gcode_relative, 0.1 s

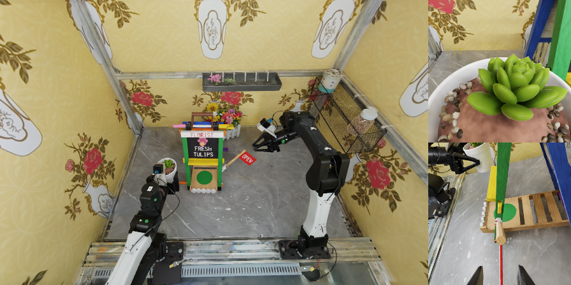R 365 -123 263, -11 90 -42, 96 -1 -27, 31. L 271 276 203, 97 -5 -26, -5 -100 0, 81. Camera -140 64 889, 65 0 -76, -1 -100 -1

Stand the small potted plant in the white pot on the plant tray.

T1 G91 G1 X0.0 Y0.0 Z0.0 A0.0 B0.0 C0.0 S31.9
T2 G91 G1 X-5.4 Y-14.2 Z-1.3 A-0.1 B0.1 C-0.5 S76.4
